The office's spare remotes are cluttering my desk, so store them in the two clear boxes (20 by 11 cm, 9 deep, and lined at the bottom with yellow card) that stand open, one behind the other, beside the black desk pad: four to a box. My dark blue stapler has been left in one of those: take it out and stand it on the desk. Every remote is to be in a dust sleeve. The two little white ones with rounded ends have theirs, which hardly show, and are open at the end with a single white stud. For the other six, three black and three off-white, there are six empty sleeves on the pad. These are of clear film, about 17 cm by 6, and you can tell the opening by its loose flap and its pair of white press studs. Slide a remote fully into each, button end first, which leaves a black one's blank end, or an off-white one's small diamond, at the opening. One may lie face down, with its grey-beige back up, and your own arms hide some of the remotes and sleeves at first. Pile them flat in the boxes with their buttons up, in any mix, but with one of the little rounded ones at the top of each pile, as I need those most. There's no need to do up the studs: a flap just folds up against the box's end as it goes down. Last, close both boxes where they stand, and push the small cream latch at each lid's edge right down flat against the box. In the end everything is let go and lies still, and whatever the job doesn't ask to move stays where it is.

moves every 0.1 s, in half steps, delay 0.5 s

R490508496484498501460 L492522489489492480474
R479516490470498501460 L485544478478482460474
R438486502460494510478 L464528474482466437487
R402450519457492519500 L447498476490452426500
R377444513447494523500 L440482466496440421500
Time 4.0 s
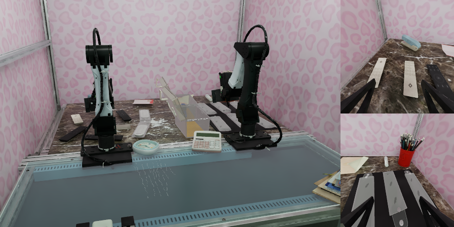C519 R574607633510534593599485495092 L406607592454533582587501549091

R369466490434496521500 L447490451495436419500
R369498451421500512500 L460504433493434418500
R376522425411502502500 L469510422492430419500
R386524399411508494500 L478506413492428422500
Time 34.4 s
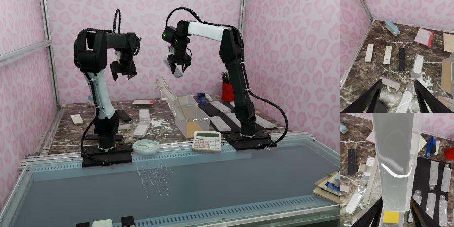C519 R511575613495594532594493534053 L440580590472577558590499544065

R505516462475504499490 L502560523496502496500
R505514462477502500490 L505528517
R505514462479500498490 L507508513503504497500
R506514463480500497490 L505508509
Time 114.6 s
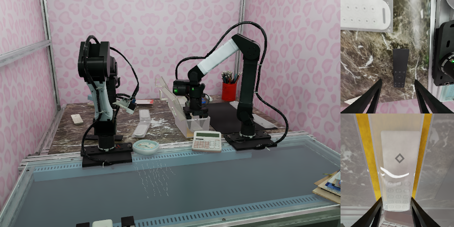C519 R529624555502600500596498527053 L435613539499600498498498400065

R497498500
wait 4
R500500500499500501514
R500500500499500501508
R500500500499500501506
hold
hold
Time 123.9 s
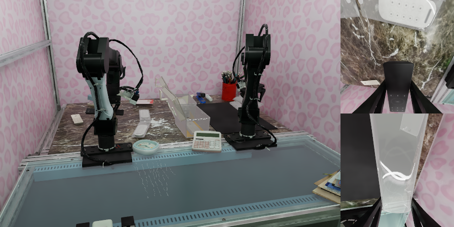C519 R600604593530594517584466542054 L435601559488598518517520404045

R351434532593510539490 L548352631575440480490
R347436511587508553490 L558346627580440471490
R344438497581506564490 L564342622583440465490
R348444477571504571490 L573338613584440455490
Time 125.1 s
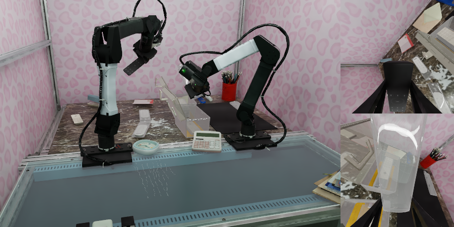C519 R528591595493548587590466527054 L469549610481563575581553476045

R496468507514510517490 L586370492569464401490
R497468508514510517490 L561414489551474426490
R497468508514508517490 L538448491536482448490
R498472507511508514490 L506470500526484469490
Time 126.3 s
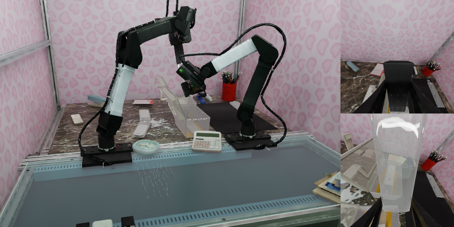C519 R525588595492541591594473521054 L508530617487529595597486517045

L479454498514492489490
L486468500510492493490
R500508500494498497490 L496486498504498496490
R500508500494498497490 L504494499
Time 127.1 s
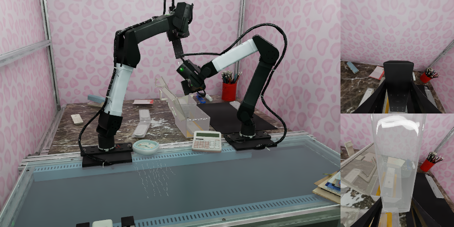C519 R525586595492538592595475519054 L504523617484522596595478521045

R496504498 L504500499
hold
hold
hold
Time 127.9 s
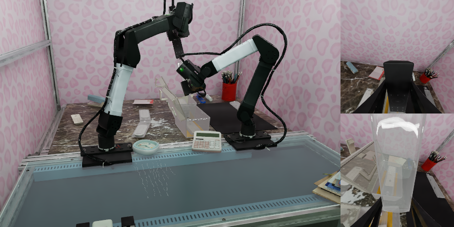C519 R524587595491540591594475521054 L505523617485522596595477520045

L497500500501498499490
L499504501502498496490
L503514500
L507524499500498494490
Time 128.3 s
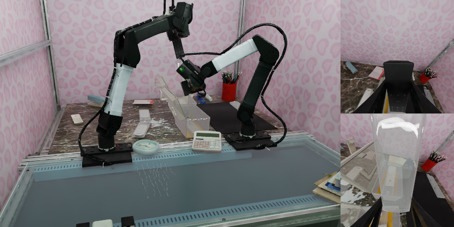C519 R524587595490540591594474521054 L505522617485522596595477520045

L510534499
L510538499
L510534496499498501490
L511528492
L509518489
L506512486
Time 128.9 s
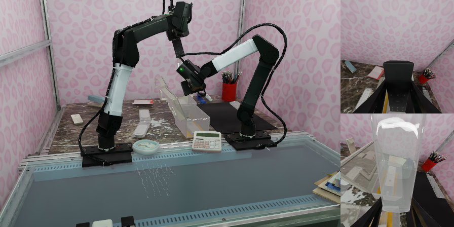C519 R524587595490540591594474521054 L504523616485522596594474520045

L505514487499496501490
L505518487497496503490
L502528493490498504490
L499534499484498507490
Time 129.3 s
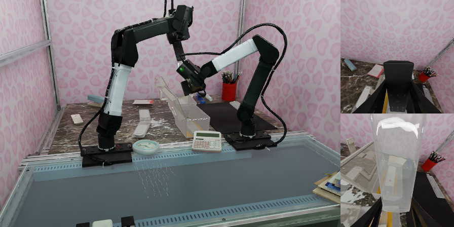C519 R524587595490540591594474521054 L505526615486523596595475520045

L497534506481500507490
L501536513480502505490
L511554520476504507490
L514570529472506508490
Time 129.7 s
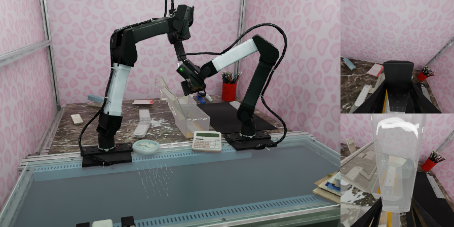C519 R524587595490540591594474521054 L506526613487523596594473520045

L516578531469506511490
L515576530470506509490
L516568529473504507490
L515566527477504505490
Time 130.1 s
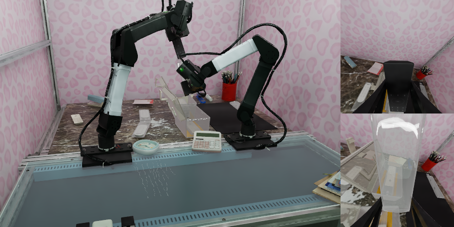C519 R524587595491540591594474522054 L504522611488527596594471520045

L515562524481502507490
L515562522484502507490
L514554520487500507490
L512548519490500507490
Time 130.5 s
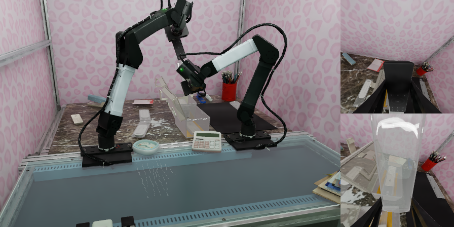C519 R524587595490540591594474521054 L505526615491536593594472520045

L512544519491498508490
L511544517491498508490
L512544519491498508490
L510542516493498510490
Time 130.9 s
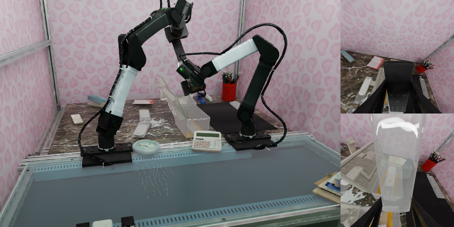C519 R524587595490540591594474521054 L505528616493540591594471520045

L505530511496498507490
L501520507
L498516507
L500512506
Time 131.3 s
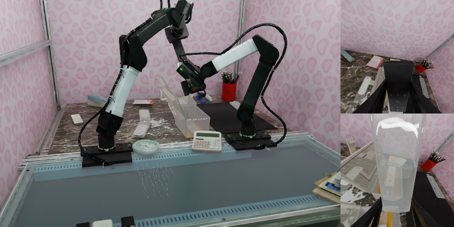C519 R525587595491541591594474521054 L506530616493542591594472520044

L498504504
L498500504
L498500504
L498498504
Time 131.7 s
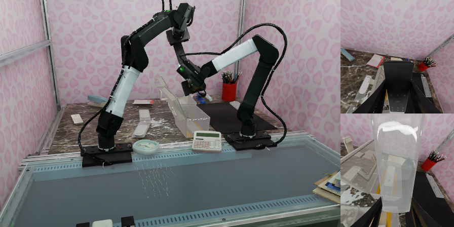C519 R525587595491541591594474521054 L507533617492544590594475521044

L497498503
L497498503
L497498503
L497496503
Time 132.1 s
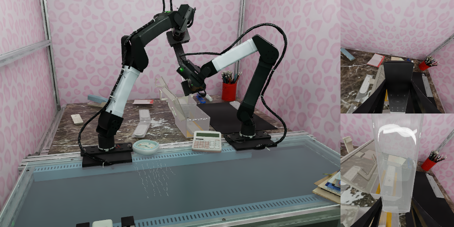C519 R525587595491541591594474521054 L507534617492544589595475521044

L497496503
L499496501
L499496501
R503502500503502503490 L501488499507498499490
R504504499 L504478499510498499490
R509512495 L503472492517496500490
R511522492 L503460480520498500490
R516530485500500494490 L498460474518496499490
R517528483499500493490 L486450471520494495490
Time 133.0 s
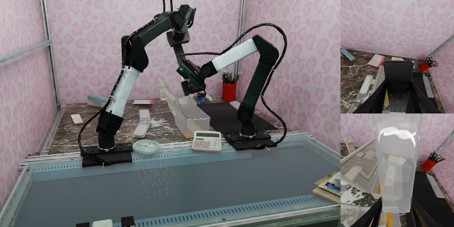C519 R524587595491541591594474521054 L507534618491544590595476521045

R513526479497498489490 L465448475517490489490
R513528473496494484490 L447448479516488485490
R515530472493494481490 L435448482516486482490
R515532472493494479490 L428448483515482481490
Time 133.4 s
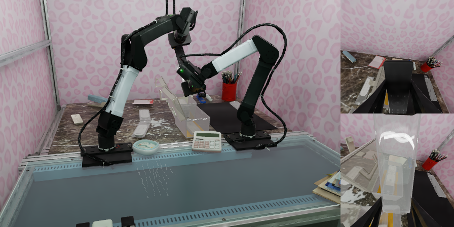C519 R525589594490540591595476521054 L508536617488540591596480521045

R513528476495494480490 L430446487516482482490
R512524480495496483490 L438450487513486485490
R513520490495498486490 L461458485512490486490
R516520496495500486490 L482466481510496487490
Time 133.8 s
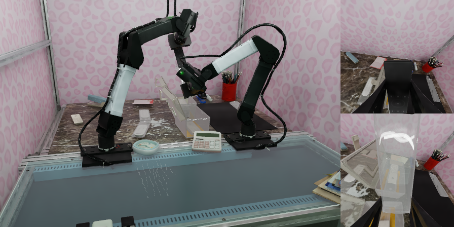C519 R523590590487541590594476524054 L506536614486538592595480522045

R518520502495502486490 L503474475507504487490
R518520502495502486490 L509484472506508489490
R517520500493502487490 L509482469504508490490
R516520502495502489490 L508478468503510492490
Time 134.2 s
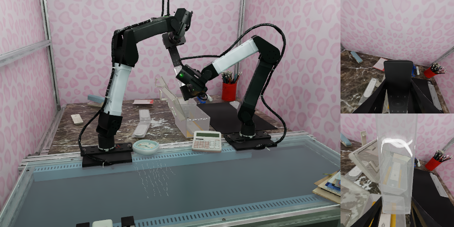C519 R522590587485542590592473528054 L497534616478534591592476531045

R513518502496500490490 L505468468503510492490
R508516500496500493490 L504464466502510490490
R506512500496500493490 L502462468503508489490
R506512500496500496490 L502460468503508489490
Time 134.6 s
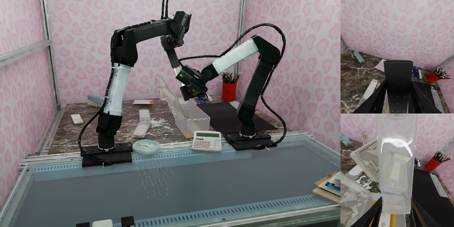C519 R523591587486542590592472528054 L496537617476533591591476533045

R503508500 L502460468503510492490
R499504499 L502460468503510492490
R499504499 L502466470502508493490
L502482482499506496490
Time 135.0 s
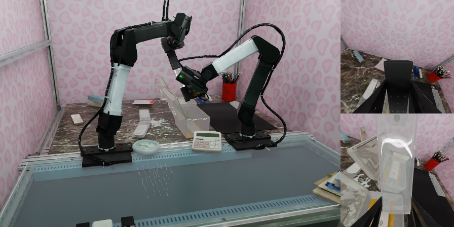C519 R524592587487543589591469528054 L497538617476533591591476533045

L506502494496506498490
L508512503496504501490
L507508504
L504506504
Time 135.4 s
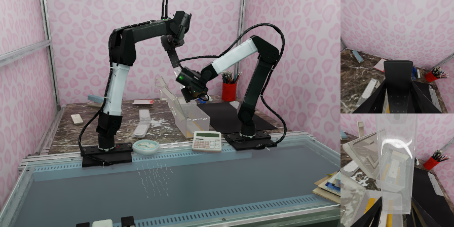C519 R524593587488544589590468528054 L497533613479531593591471531045

L504506504
L504504504
L501504504
L503504503
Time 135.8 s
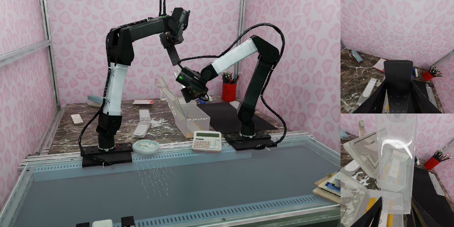C519 R524593587488545589590468529054 L497532612481533593591471529045

L503504503
L503504503
L503502503
hold
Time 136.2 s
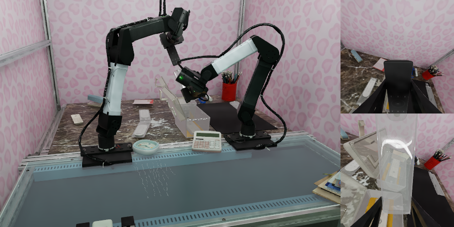C519 R524593587488545589590468529054 L497533612481533593591471529045

hold
L499496501
L497494500
L499494499
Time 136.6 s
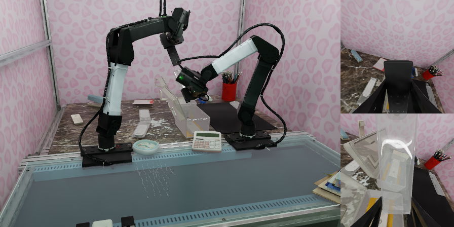C519 R524593587488545589590468529054 L497533612481533592591471529045

L499494499
L497494500
L497494500
L500494500
R504496496501500499490 L500496500
R511494492504502499490 L500496500
R513488482507500499490
R518486475510500496490
R512484475510498496490
R510486482510498496490
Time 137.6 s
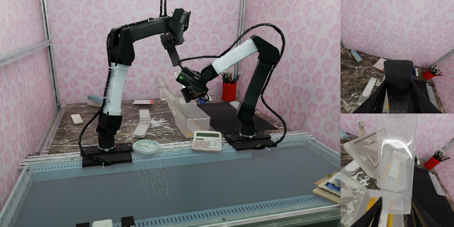C519 R524593587487545589591469529054 L497533613481533592591471529045

R509490492509500495490
R509492497507502493490
R508494500507502493490
R507494499506502494490
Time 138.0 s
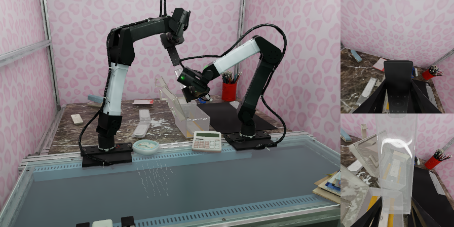C519 R525592583485543589591470530054 L497533613481533593591471529045

R506494500506502494490
R506494500506502494490
R503494500506502494490
R503496500
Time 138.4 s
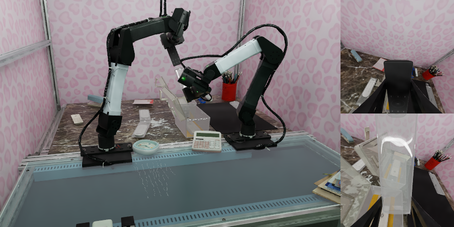C519 R525591582484543589591470530054 L497533613481533593591471529045

hold
hold
R496498501
R494498500
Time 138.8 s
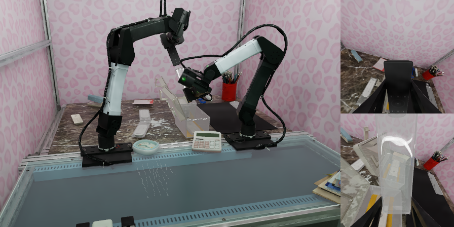C519 R526591582486541590590468529054 L497533613481533593591471529045

R494496500
R496496498
hold
hold
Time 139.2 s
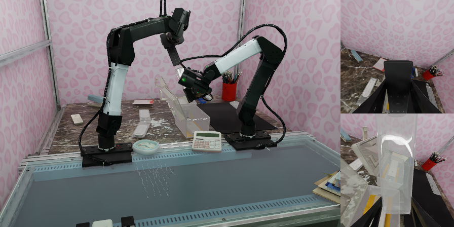C519 R527591582487540591590466528054 L497533613481533593591471529045

hold
hold
L500502500502500496490
L503504500504498493490
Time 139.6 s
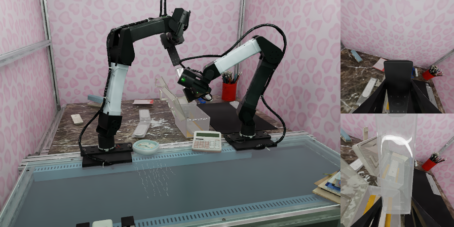C519 R526590582487540591590467528054 L497533613481533593591471529045

L504514496503498492490
L503526492502498493490
L502532487
L498524483
L495508477502498496490
R499496501 L496506476
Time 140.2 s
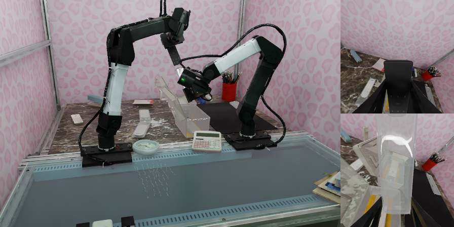C519 R526590582487540591590467528054 L498533613481531593591469529045

R499496501 L499506476
R499496501 L496506476
R499496501 L496508476494502500490
L495510474493504501490
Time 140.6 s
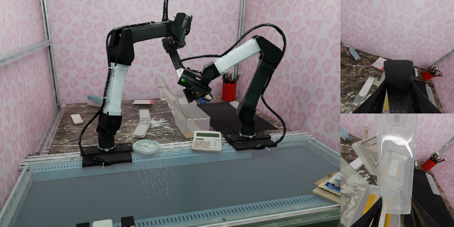C519 R526591582487541590590466528054 L499537612480531593590469530045

L492516477487504501490
L492522480483506500490
L493526487479508498490
L494528494476512498490
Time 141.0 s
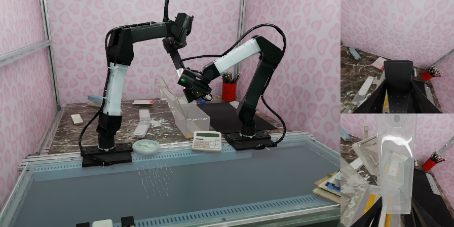C519 R526591582487541590590466528054 L500537610480530593590467530045

L497532500473514498490
L503538503473514498490
R501504499 L506544506472514499490
R501506499 L507546507470512498490
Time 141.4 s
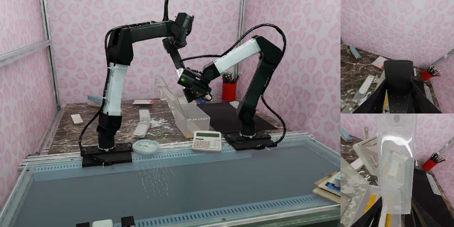C519 R526591582486541590590467529054 L500537609480532593589467531045

R503506500 L507544507472510497490
R503506500 L506542506476508495490
R501506499 L503538503482506495490
R501506499 L503534503485504495490
